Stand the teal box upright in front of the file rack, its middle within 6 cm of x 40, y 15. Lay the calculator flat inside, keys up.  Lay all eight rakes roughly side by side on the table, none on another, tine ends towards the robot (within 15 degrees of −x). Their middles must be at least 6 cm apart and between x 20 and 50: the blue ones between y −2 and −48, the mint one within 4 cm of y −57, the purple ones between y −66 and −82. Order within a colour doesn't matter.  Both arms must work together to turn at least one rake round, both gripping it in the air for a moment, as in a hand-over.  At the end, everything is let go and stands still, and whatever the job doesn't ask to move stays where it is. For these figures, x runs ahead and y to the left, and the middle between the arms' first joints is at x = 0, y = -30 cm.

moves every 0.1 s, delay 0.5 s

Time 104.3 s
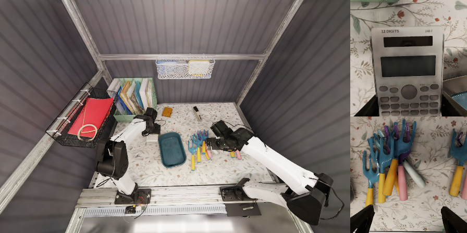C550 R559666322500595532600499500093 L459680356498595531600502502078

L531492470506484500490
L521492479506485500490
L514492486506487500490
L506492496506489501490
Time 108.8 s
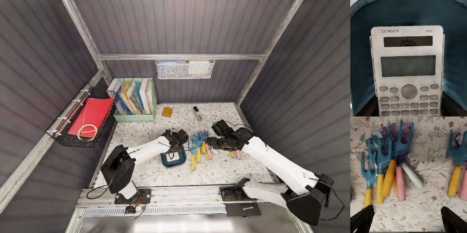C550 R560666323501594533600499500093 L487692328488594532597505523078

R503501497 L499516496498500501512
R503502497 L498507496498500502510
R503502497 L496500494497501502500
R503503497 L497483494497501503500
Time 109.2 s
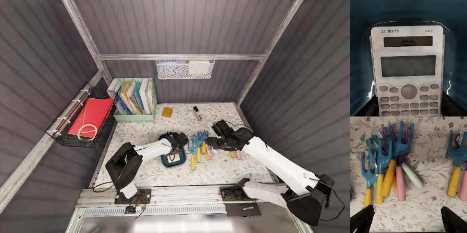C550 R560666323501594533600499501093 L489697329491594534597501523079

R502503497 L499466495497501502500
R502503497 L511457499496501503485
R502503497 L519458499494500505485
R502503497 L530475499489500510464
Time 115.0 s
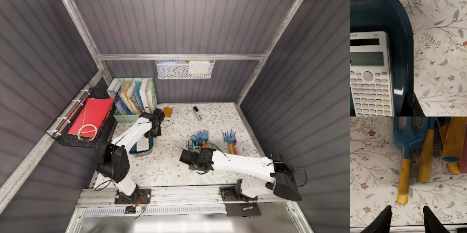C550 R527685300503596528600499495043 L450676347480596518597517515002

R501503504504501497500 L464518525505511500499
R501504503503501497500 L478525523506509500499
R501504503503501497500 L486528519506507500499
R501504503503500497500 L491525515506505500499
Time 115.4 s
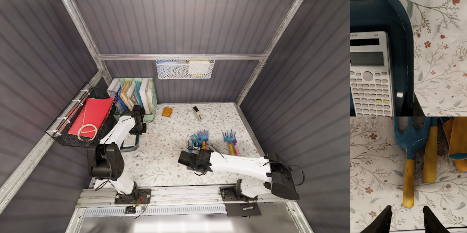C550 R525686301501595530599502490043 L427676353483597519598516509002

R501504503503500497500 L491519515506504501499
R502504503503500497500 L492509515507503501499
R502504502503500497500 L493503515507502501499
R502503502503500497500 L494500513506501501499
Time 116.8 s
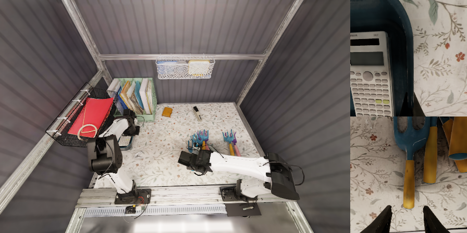C550 R525686301501595531599502489043 L417689357485597521599515500002

L495499508504500501499
L494499508504500501499
L495499508504500501499
L496500505
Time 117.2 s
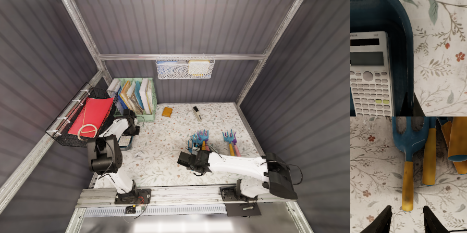C550 R526687301503595532599500490043 L417689357485597521599515500002

L497501504
L498501503
L498500502
L498500502
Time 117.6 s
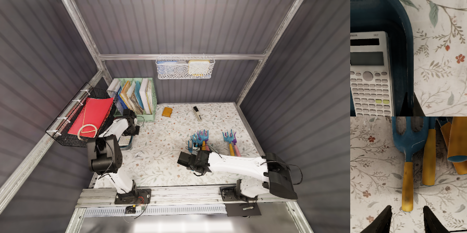C550 R526687301504594533599500490043 L417689359485596523599515501002

L498500502
L497500502
L498500502
L498500502
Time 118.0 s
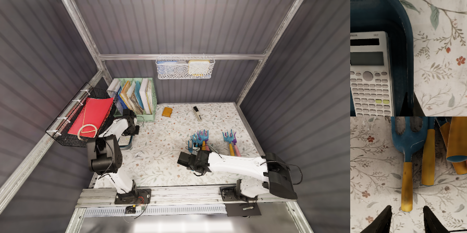C550 R526687301504595532599499489043 L417689359485596523599515501002

L498500502
L498500502
L498500502
L498500501
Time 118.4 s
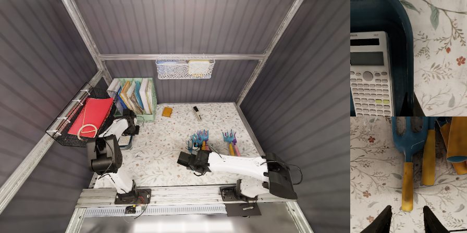C550 R526687301504594532599499489043 L417689359485596524599515501002

hold
hold
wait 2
R500505500 L500504500
R499509500 L500507500
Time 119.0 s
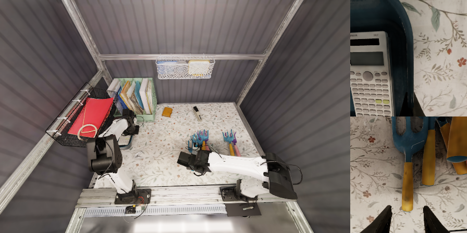C550 R526687301504594533599500489043 L416689359485596524599516501002

R499519499499501501508 L500509500
R499528499498501501508 L500510501
R501534498 L500508502
R501535498 L500507502
R499527499498501502500 L500505501500500500539
R498521500498501503500 L500505500500500500539
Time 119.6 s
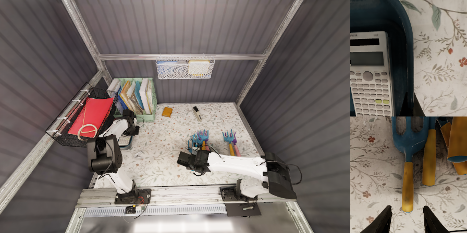C550 R525688302504594533599500489046 L416690359485596524599516500002

R497516500498501503500 L501504499499500499525
R500515499 L502505496
R502515498 L503499495497500498500
R503514497 L503493495497500498500
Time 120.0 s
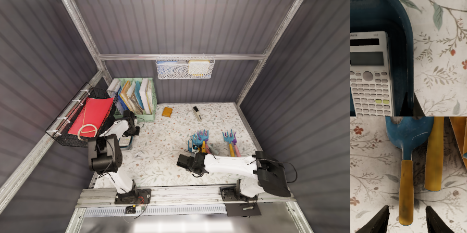C550 R526697301506595532599498489050 L416692360484595526599517501027

R503513497498501501460 L505478494497500498500
R503512497498501501460 L506463494498500498500
R504510498498501500476 L516456489
R504509498497501500484 L527453480
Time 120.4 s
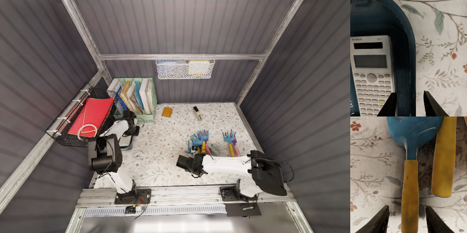C550 R525700302504595532599499489050 L415691361483595527599517501039

R504503497497501500484 L542458469498500498500
R504497497498501500484 L555464464497500498500
R504482496 L557470461497498498500
R504467496 L553475459496496498500
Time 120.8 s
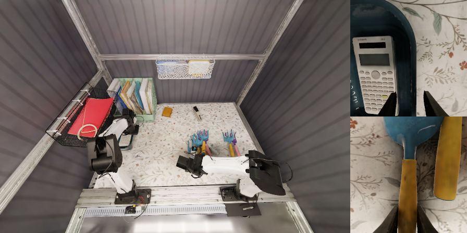C550 R525701302504595532599500489024 L415685361483595526599517501039

R502452496498501502490 L539483463495495498500
R501444496498501504490 L527489468495495499500
R499450495494503511490 L519492476498501497500
R496459494491505518490 L517493482501507496500
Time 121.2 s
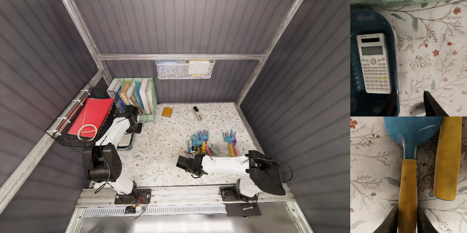C550 R525700302505595532599499489024 L430673355484594529598517497039

R488469495486507533490 L528490485508522492500
R478472499483509546490 L541488488513535488500
R471469500483506556490 L553484490519547486500
R462464500485502563490 L559480493524554486500
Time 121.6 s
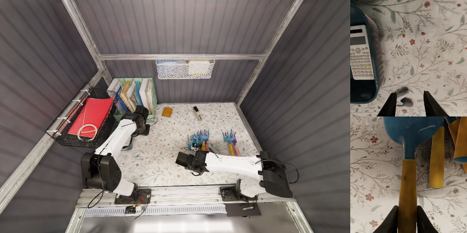C550 R522685302500594533599504488024 L441668348485595528599516497039

R457451500490494567490 L562477493529557487500
R457437500495489571490 L563474492532558489500
R464424498503481570490 L563470489536558491513
R471413494511476570490 L562466487539558492513
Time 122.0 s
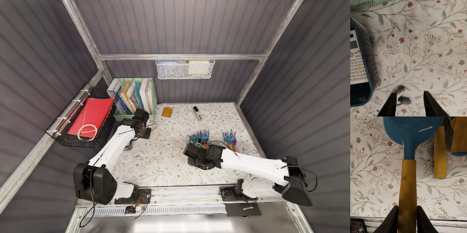C550 R522676303471593523590534475024 L448666344499592539596512475039

R482411487518472563490 L560465482542556493522
R491412480524470557490 L558463479545555494516
R499421477526472546490 L555462474548553495509
R504431476527475537490 L552460470550551495500
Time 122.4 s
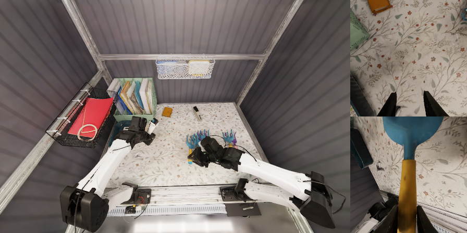C550 R516668304425564515557575466024 L463662341532578554573517433045

R505449478523481526490 L549460466552549495500
R506465481518486518490 L546460462554548495500
R506477484514490512490 L541462459555545495500
R506484488511493508490 L537464456556543495500
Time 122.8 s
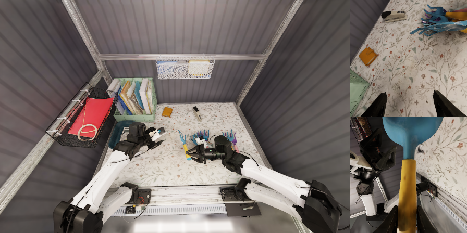C550 R513651304402518505517596480024 L478655337562555556535545418067

R506489491509495506490 L532467456553539494500
R506491492508496505490 L528469456549535494500
R506491493508497505490 L521475462540529494500
R506492493507497505490 L516481468531523495500
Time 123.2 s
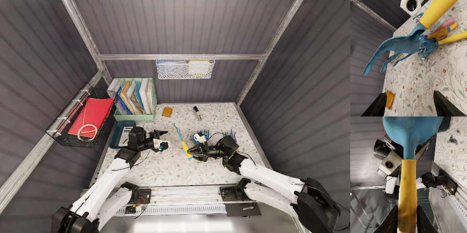C550 R513641301400500494501600493024 L491647328585530544503580440067

R506492493507497505490 L510488476520517497500
R506492493508497505490 L508494481512513498500
R506492493508497505490 L506498485505510499500
R506492493508497505490 L505500487502508499500
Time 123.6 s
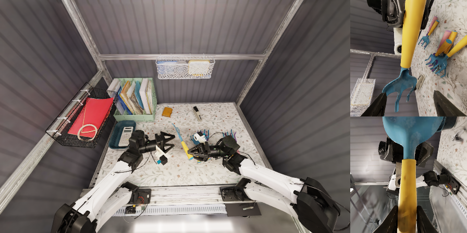C550 R513640300400499492500600494024 L499639317596510525493599484067

R506493493508497504490 L504501488499507500500
R506493493507497504490 L504502489498506500500
R506493493507497504490 L504502489498506500500
R506493493507497504490 L504502489497506500500
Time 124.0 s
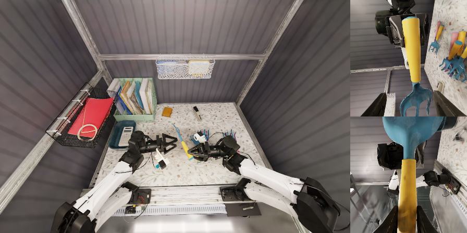C550 R513640300400499492499600494024 L501636314599504517495600504067

R506493493507497504490 L503502489497506500500
R505493493507497504490 L503502489497506500500
R505493493507497504490 L504502489497506500500
R503492495507498504490 L503502490497505500500
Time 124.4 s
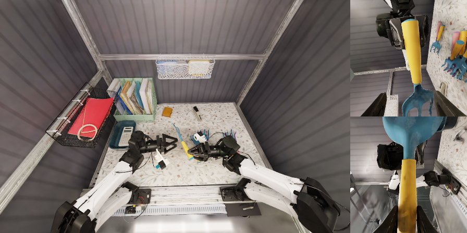C550 R513640300400499492499600494024 L501636313599504516495600506067

R503493496506499503490 L503502490496505500500
R502494497505499503490 L503502490496505500500
R502495497505499503490 L503502490496505500500
R502496497505499503490 L503502490497505500500
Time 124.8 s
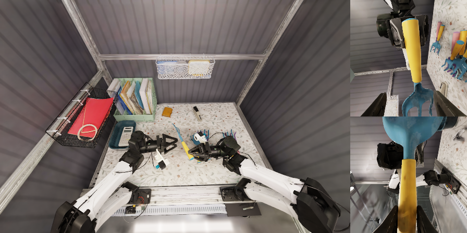C550 R514640299400498491499600495024 L501636313599504516495600507067

R502496497505499502490 L503502490496505500500
R502496498504499502490 L503502491497505500500
R502496498504499502490 L502502492497505500500
R502496498504499502490 L502502492496504500500
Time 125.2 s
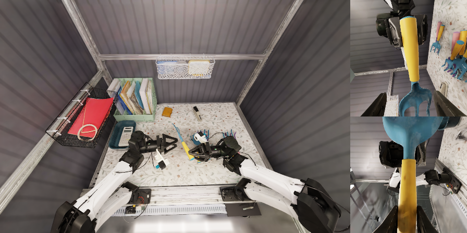C550 R514639299401497490498600497024 L501636313599504516495600507067

R502496498504499502490 L502502492497504500500
R501496498504500502490 L502503493497504500500
R501496498504500502490 L502503493497504500500
R501496498504500502490 L502502493497504500500
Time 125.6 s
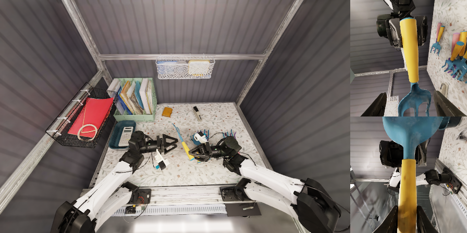C550 R514639299401497490497600497024 L501636313599504515495600507067

R502496499504500502490 L502502493497503500500
R502496499504500502490 L502503493497503500500
R501496498504500502490 L502503493497503500500
R501496498504500502490 L502503494497503500500
R501496498504500502490 L502503494497503500500
R502496499504500502490 L502503494497503500500
R502496498504500502490 L502503494497503500500
R501497499503500502490 L507504493496504498500
R501498499502500501490 L511505494496504495500
R500499500 L521506496497505491500
R500499500 L528503499498504488500
L533495502500501489491
L533486505503499489491
L526480507505497491492
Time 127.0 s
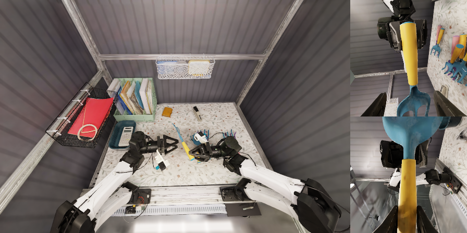C550 R514639299401497490497600498024 L503637311599503511496600504067

L519481510504496493500
L511480510504495495500
L506483509503496496500
L503488507502497497460
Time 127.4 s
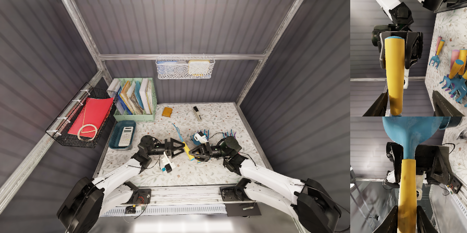C550 R514639299401497490497600498024 L513642309600497504503600499059

L502489506502498498460
L503491506501498498470
R500496500 L503496505499498500487
R500496500 L503496505499498500487
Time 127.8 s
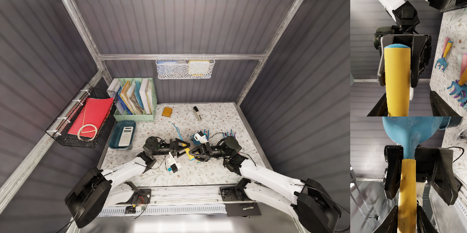C550 R514639299401497490497600498024 L518640309600494505506600501057

R500496500 L503496505499498500487
R501496500501500501533 L503496505
R501496500501500501533 L503496505
R508497501501500501524 L495497504
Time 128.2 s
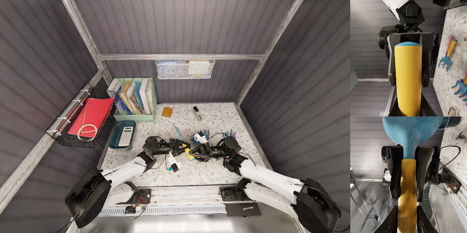C550 R514640299401497490497600498024 L518638310600492506508600503020

R515500501 L487497503
R524507506496503497500 L472500502497499499490
R529515508493505493500 L460502501495498499490
R520533518485514483500 L458510504482494500490
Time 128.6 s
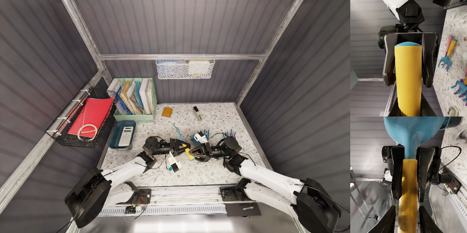C550 R515639299401496490496600499055 L518639310600493506507600502020

R509550525479521473500 L463515508470491501490
R501567528477526460500 L469523516456486501490
R500576530480529450500 L471530522447481502490
R509583523486526440487 L471537526440477501490
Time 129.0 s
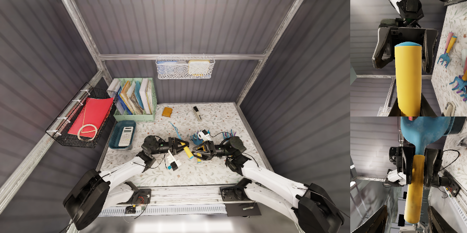C550 R521637302400495495495600504055 L512638313599492512508600500020

R521589517491523433487 L469540528438473500490
R535583509497516428493 L466537528439469499490
R545574503501509427500 L463534526441467498490
R553560499505502427500 L460533522443464497490
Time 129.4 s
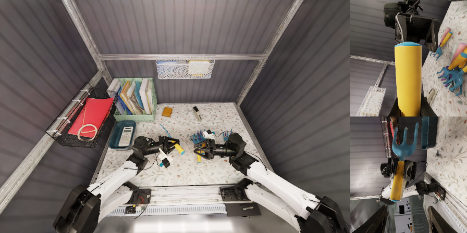C550 R520646310403520515519598490055 L502641319596499526510595470020

R558549497508497428500 L458535518445462496490
R556539496507494437500 L456536513446459496490
R553532496507494446500 L454535511448457497490
R545525496504496461500 L452535507450455497490
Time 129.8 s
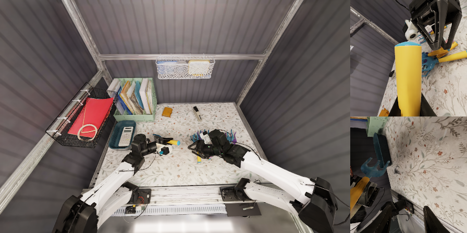C550 R520667315435571526569570480043 L492653329585523547524563426020

R535520496503498473500 L450535504452453498490
R526512497501500483500 L448534497454451500490
R521510496500501487500 L447531494456449501490
R519510493499501489500 L450531491461451502490
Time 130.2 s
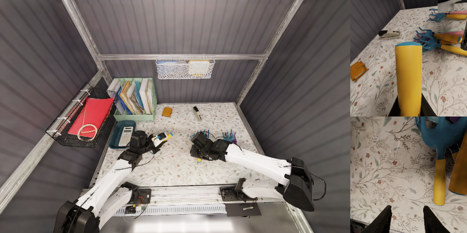C550 R529681315481593530597523490043 L480663335564550558557519420020

R518510492498501489500 L452533488465453503490
R517509492498501490500 L464541488474464503490
R516508492497501491500 L474545490482474503490
R516508492497501491500 L485543494491485501490
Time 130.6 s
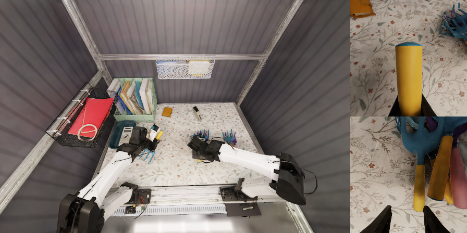C550 R533684316494594534599508493043 L463674337534580550591487460020

R516508492497501491500 L491542496496492500490
R516508492497501491500 L495531501501496499490
R516508492497501491500 L497520505503497499490
R516508492497501491500 L498510507504498499490
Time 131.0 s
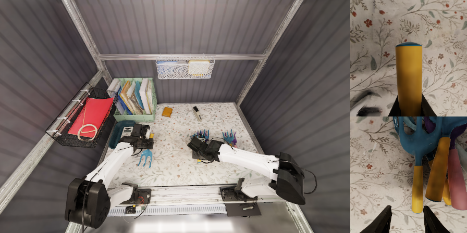C550 R533685316495594535599507493043 L453685334516592536599485495020

R515507492497501492500 L498506506503499499490
R513505492498501493500 L498505503
R509503494498501495500 L497506500
R506502496499501497500 L497506498
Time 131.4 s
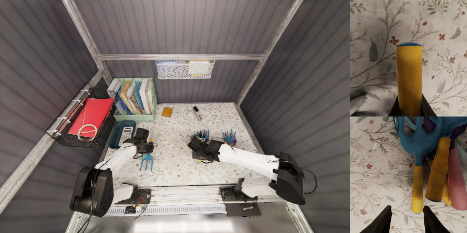C550 R534685316496594535600507493043 L451696331513594531599486501020

R505502497 L497506498
R505501497 L497506497
R505501497 L497506497
R504501497 L497506497
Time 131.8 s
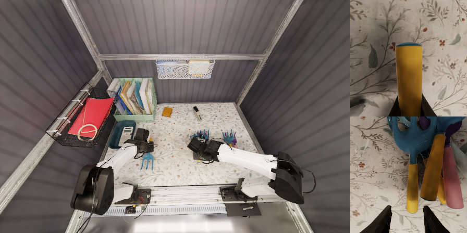C550 R536686315500594534600502493043 L451696333513593534599485502020

R504501498 L497506498
R504501498 L497505498
R504501498 L498504498
R504501498 L499504498
R504500498 L499503498
R504500498 L499503498
R503500498 L499503498
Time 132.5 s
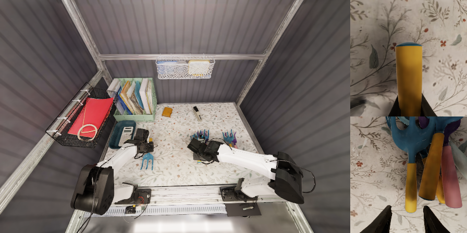C550 R536687315501594533600501493043 L451697333513593534599486502020

R502500498 L499503498
R502500499 L499503498
R502500499 L499503499
R502500499
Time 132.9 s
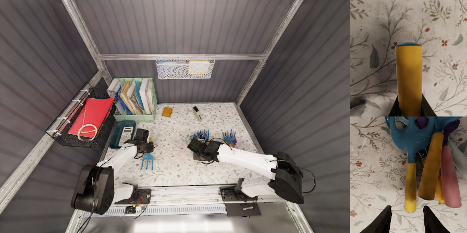C550 R536687314501594533600501493043 L451697333513593534599486502020

R502500499
R502500499
hold
hold
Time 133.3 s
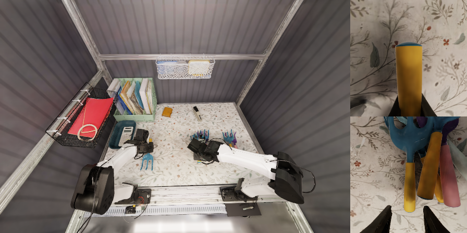C550 R537687314502594533600501493043 L450698332513593533599486503020

hold
hold
hold
R500504500502500500500 L501503499
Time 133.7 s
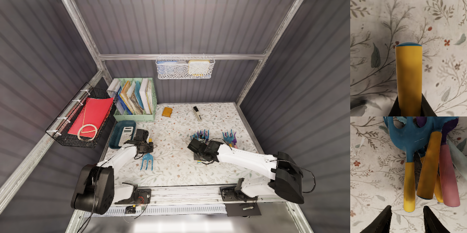C550 R537687314502594533600500493043 L450698333513593534599486503020

R500508500504499500500 L501507500
R499516501507499500507 L500509500
R496520504510499501507 L500509501
R493521507510499503500 L500506502
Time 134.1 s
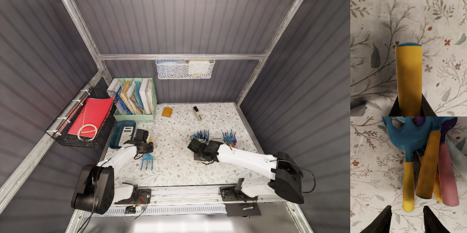C550 R537687314503594533600500492043 L450698332513593534599486502020

R491522509509500504500 L501504503
R490517510507500504500 L501503503502499500520
R489512508505500504500 L501501502501499500520
R489507507504500504500 L500500501501500500516
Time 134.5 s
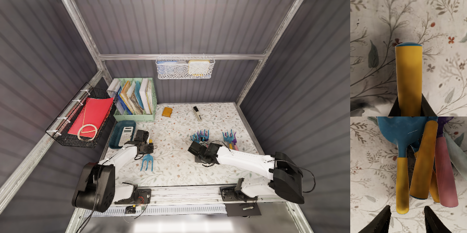C550 R540692312506594535600496493049 L450701332513594533599486503020

R491506506503500504500 L499501498
R493507504502500503500 L499495498
R494508503 L498489498
R494506503501500502460 L498472498
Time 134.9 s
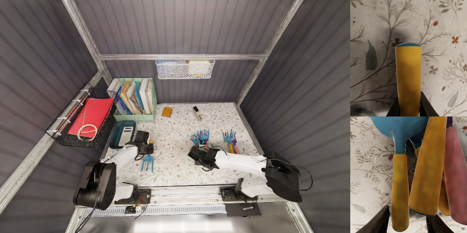C550 R540699313506592540600496493049 L451701333514593535599484502038

R494505503501500502460 L498456499
R495503503501500502477 L499440502
R496503502501500501484 L498436499
R496497502501500501484 L498450492497499501500
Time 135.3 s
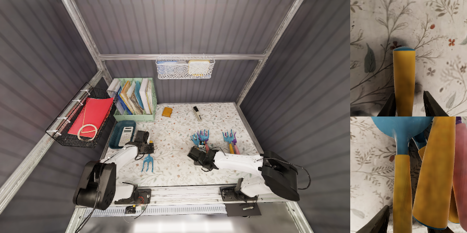C550 R539702313505591541600498493040 L451701332514593534599484502039

R496491502501500501484 L497464488495499502500
R496476501 L503478486498505501500
R494460501 L508484489503511501500
R493446501502500503490 L521480493515526499500
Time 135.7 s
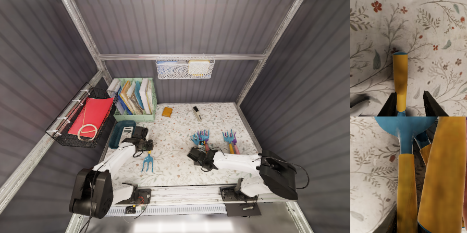C550 R539702314504591541600498493024 L451686336515591538599484501039

R492439502502500505490 L533475496524539498500
R489446499499502513490 L544471496532550498500
R485455496496504520490 L549466499538555498500
R474464494491505535490 L551463499544557499500
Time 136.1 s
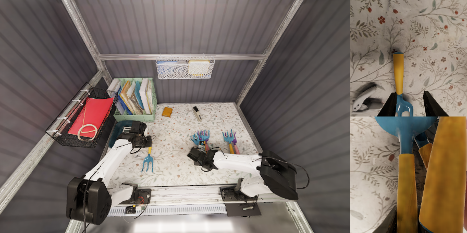C550 R539699313506591540600497493024 L451678334515592536599484499039

R462468495489506549490 L552460497548557500500
R452463495488503559490 L552457494552556501519
R446459493489498565490 L551454491555554501519
R442446492491491568490 L549452487558552502520
